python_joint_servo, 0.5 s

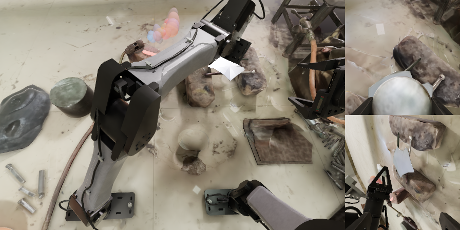R joints -49 72 70 -61 -46 40, 275 -332 246, 75 26 -61, -62 -9 -78, 83. L joints -42 133 123 -27 2 -4, 476 -228 176, 57 -56 -61, -66 -75 7, 64. Camera 54 1 555, 41 -3 -91, -3 -100 2
right.servo_j([-0.852, 1.259, 1.218, -1.065, -0.805, 0.701])
right.gripper.move(0.083)
left.servo_j([-0.737, 2.320, 2.142, -0.466, 0.039, -0.078])
left.gripper.move(0.064)

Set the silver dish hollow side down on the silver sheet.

right.servo_j([-0.857, 1.264, 1.249, -1.036, -0.764, 0.682])
left.servo_j([-0.749, 2.455, 2.185, -0.469, -0.001, -0.021])
left.gripper.move(0.054)
